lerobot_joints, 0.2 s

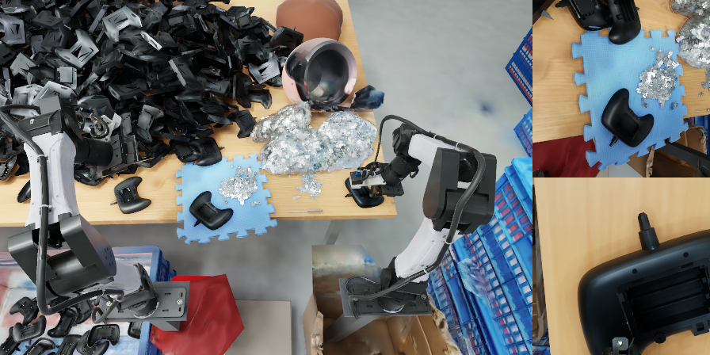R joints -10 102 63 -53 -11 -102, 300 -330 40, 2 21 -98, 100 4 3, 8. L joints 22 79 79 -75 35 10, 285 319 239, 40 -46 -79, 0 -86 50, 84. Camera -192 21 886, 55 -2 -84, -2 -100 1
{"right_j1.pos": -10.1, "right_j2.pos": 102.3, "right_j3.pos": 63.3, "right_j4.pos": -52.6, "right_j5.pos": -11.2, "right_j6.pos": -102.4, "right_grip.pos": 8, "left_j1.pos": 21.5, "left_j2.pos": 79.0, "left_j3.pos": 78.7, "left_j4.pos": -75.3, "left_j5.pos": 35.4, "left_j6.pos": 10.5, "left_grip.pos": 92}

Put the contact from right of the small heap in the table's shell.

{"right_j1.pos": -8.9, "right_j2.pos": 103.9, "right_j3.pos": 63.6, "right_j4.pos": -52.5, "right_j5.pos": -11.2, "right_j6.pos": -102.3, "right_grip.pos": 0, "left_j1.pos": 21.5, "left_j2.pos": 79.0, "left_j3.pos": 78.7, "left_j4.pos": -75.3, "left_j5.pos": 35.4, "left_j6.pos": 10.5, "left_grip.pos": 91}
